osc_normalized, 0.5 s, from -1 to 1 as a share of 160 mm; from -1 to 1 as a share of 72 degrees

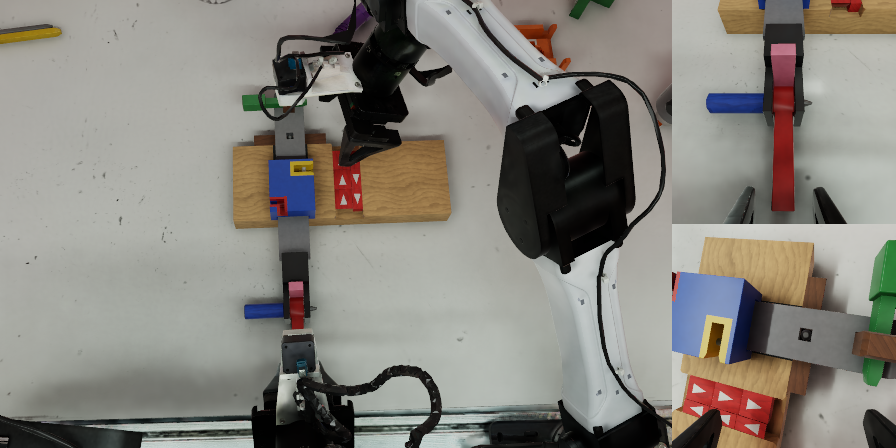R 379 -43 59, -24 41 -88, 96 22 -17, 92. L 91 4 36, 77 3 -64, 4 -100 0, 34. Camera 0 0 854, 31 -5 -95, -3 -100 4

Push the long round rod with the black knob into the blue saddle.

[0.000, 0.000, 0.000, 0.000, 0.000, 0.000, -1.00, 0.195, 0.157, 0.251, 0.028, 0.037, 0.033, -0.30]
